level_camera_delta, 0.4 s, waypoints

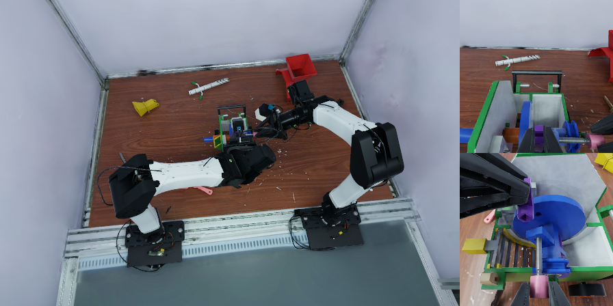R 84 781 485, -85 52 -9, -9 4 100, 14. L 8 740 455, -11 30 95, 99 -1 12, 6. Camera 936, -2 89 46, 100 2 0

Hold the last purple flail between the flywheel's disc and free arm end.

R500500500500500500486 L502511506498501499494
